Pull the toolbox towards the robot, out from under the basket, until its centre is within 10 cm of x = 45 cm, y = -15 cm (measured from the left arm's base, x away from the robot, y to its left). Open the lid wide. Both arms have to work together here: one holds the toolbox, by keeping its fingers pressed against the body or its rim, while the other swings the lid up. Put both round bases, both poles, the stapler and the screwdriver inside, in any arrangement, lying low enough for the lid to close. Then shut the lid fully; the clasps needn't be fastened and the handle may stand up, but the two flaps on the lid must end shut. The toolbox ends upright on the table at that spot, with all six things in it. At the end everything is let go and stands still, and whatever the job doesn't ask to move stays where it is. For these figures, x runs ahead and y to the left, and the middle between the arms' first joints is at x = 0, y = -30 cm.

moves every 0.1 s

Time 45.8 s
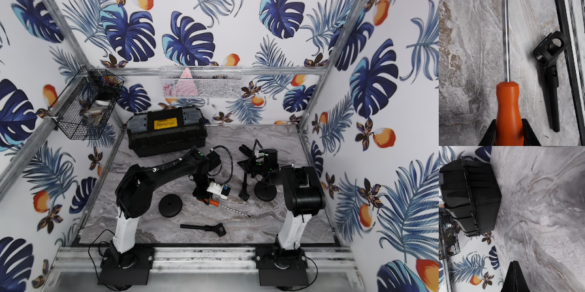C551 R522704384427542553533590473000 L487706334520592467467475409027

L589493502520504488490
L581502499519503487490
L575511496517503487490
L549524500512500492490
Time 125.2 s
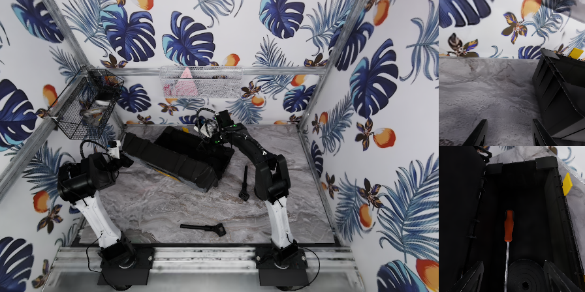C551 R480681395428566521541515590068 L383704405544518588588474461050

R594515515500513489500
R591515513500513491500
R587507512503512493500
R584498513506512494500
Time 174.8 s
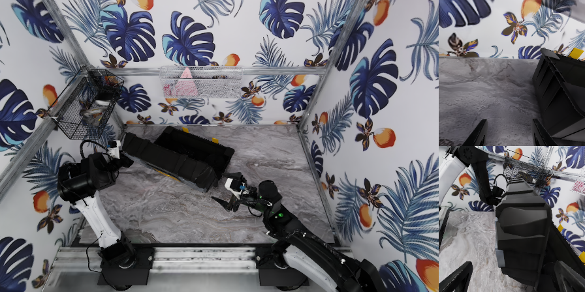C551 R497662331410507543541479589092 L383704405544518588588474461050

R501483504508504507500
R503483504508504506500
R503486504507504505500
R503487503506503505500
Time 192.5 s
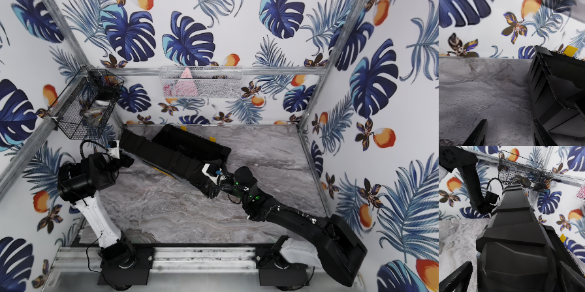C551 R479657342411507545543479588092 L383704405544518588588474461050

R498492502503501502500
R499492501503501502500
R499492502503501502500
R499492502503501502500
R499492502503501502500
R499492502503501502500
R499492502503501502500
R499493502502501502500
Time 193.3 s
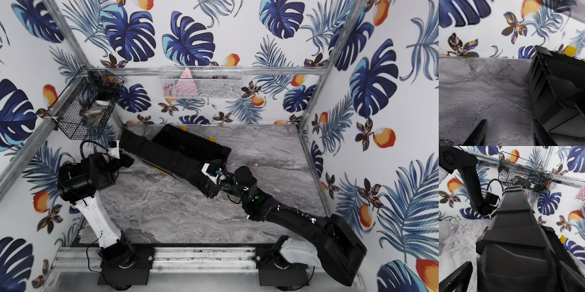C551 R478656342411506545543479588092 L383704405544518588588474461050

R499494501
R500497501
hold
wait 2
R503497508492501510500
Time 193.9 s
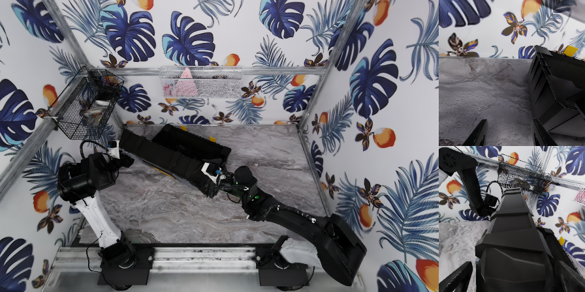C551 R478655343411504546544479587092 L383704405544518588588474461050

R506495516483501519500
R512497526475501523500
R519499534471502523500
R527499543469504523500
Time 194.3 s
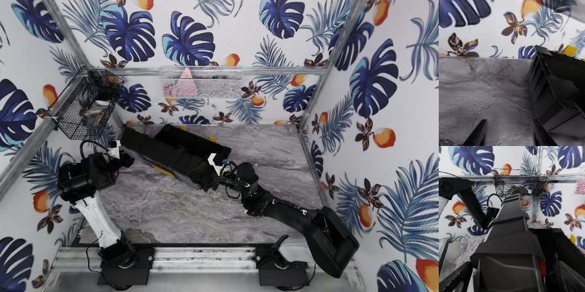C551 R480653349410496544543506590092 L383704405544518588588474461050

R530500548467505521500
R530506550465505520500
R529512548464504519500
R527520546463503520500
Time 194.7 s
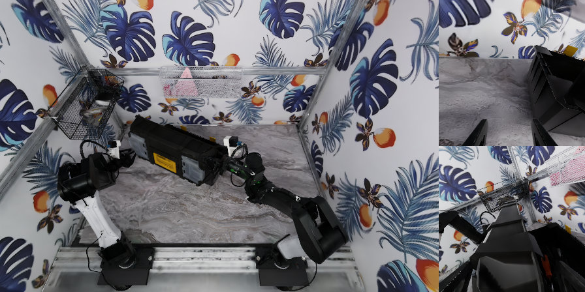C551 R488651364414491550543541581092 L383704405544518588588474461050

R525524544463502520500
R524530542463502519500
R523535539463501519500
R521540535463501518500
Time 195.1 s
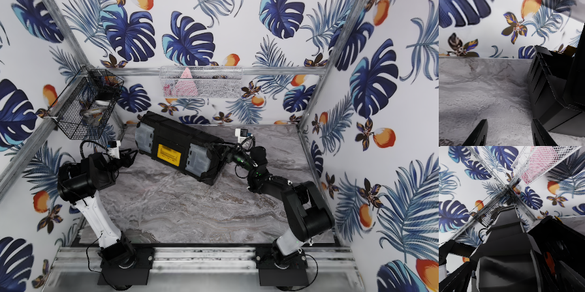C551 R495655376418490556536568564092 L383704405544518588588474461050

R519544532464501517500
R514544524468500514500
R510541518471499513500
R506536512475498511500
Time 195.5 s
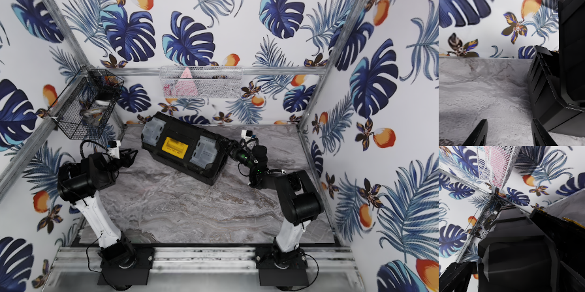C551 R501669387422498563525590535092 L383704405544518588588474461050

R506527510479498511500
R505519508483498511500
R504516507485497511500
R503515505488497509500
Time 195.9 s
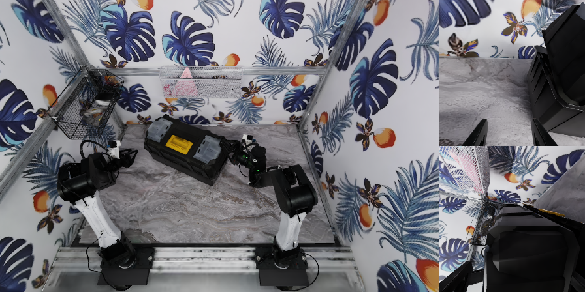C551 R503678391423504564517597515092 L383704405544518588588474461050

R502514504490497508500
R504505499495496506500
R507497495499496505500
R511491490502496503500
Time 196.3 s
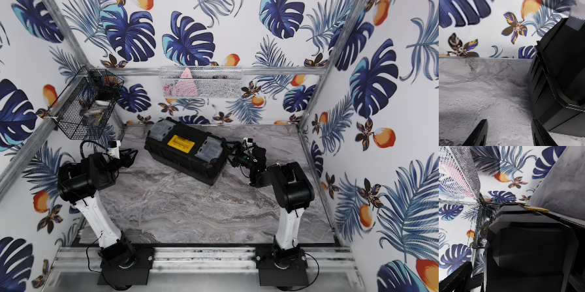C551 R505683392422506562512599505092 L383704405544518588588474461050

R515491488503497502500
R518492486503498502500
R519490485504498502500
R520488483503498502500
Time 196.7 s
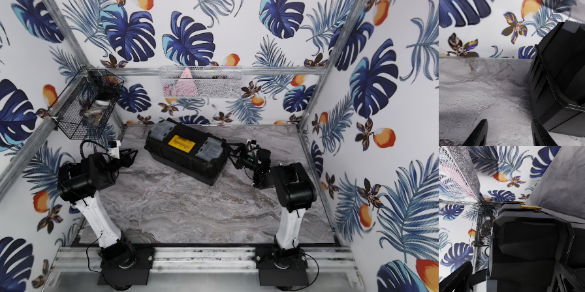C551 R510684390422506562511599504092 L383704405544518588588474461050

R520488482503498501500
R522488479501497501500
R523490476499496500500
R529486474499497500500
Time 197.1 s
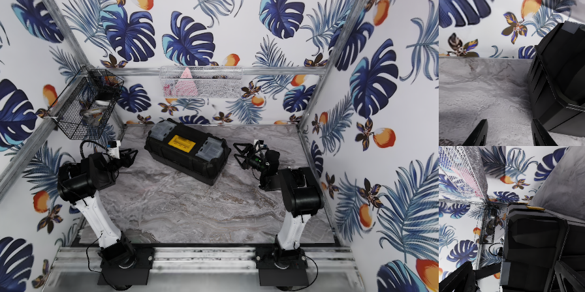C551 R518679386422503562510599507092 L383704405544518588588474461050

R533483473
R530486476499499500500
R524491479
R512502483496498500500
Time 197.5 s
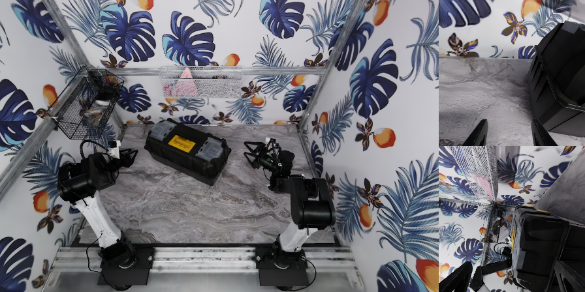C551 R528671382423500564510599512092 L383704405544518588588474461050

R504508487495497500500
R500510489494498500500
R499509491495498500500
R500509491495499500500
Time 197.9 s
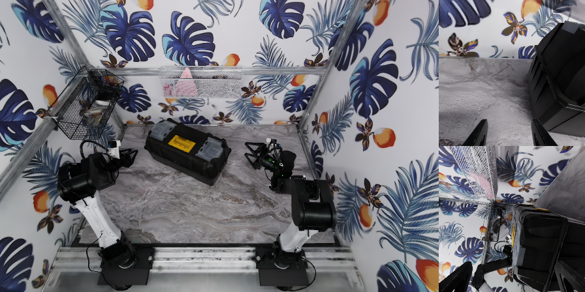C551 R528672381422501563509599510092 L383704405544518588588474461050

R500508491496499500500
R500507491496499500500
R500507492496499500500
R500507492496499500500
R500506492497499500500
R500506492497499500500
R500506492497499500500
R500506492497499500500
R500506492497499500500
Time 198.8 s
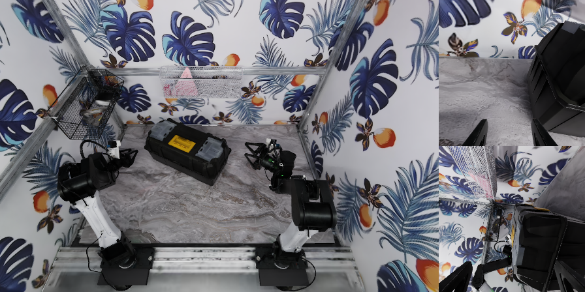C551 R528672381422501563509599510092 L383704405544518588588474461050

R500506492497499500500
R500505493497499500500
R501503496
R501502498
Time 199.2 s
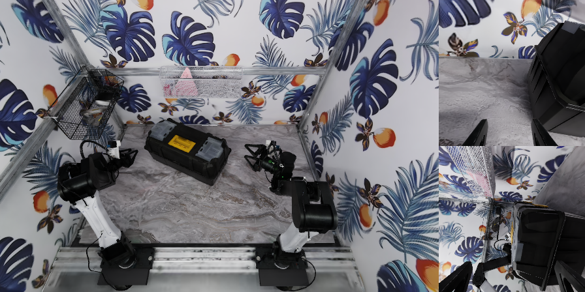C551 R528673380422502562509599508092 L383704405544518588588474461050

R501502499
R501502499
hold
hold
hold
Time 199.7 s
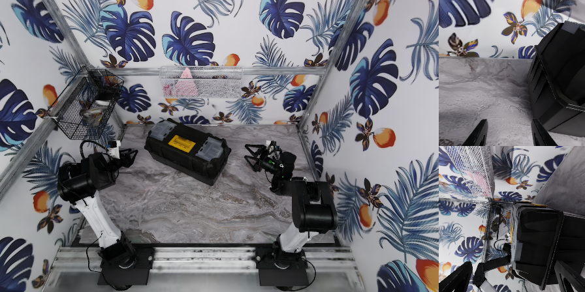C551 R528673379422503562509599507092 L383704405544518588588474461050

hold
hold
hold
hold
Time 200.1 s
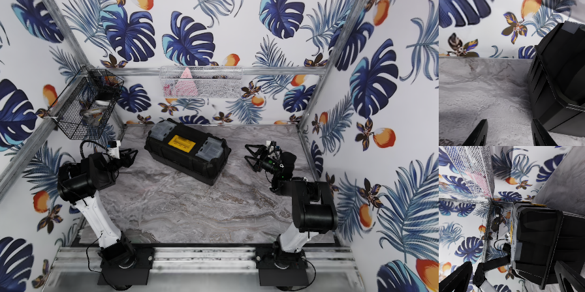C551 R528674379422503562509599507092 L383704405544518588588474461050

hold
hold
hold
hold
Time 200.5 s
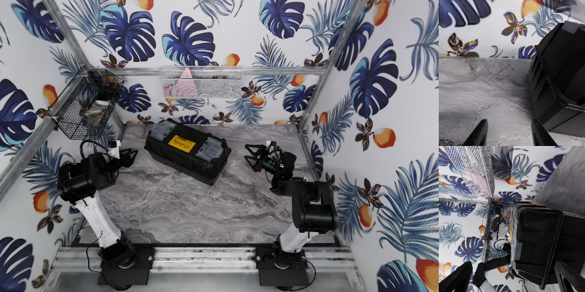C551 R528674379422503562509599507092 L383704405544518588588474461050

hold
hold
hold
hold
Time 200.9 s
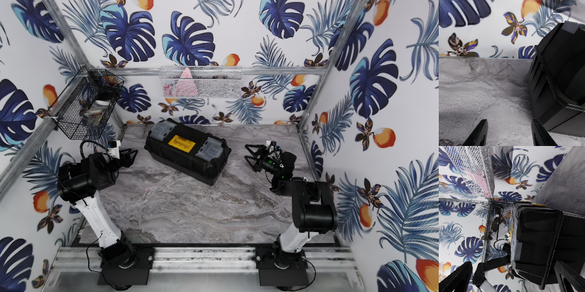C551 R528674379422503562509599507092 L383704405544518588588474461050

done
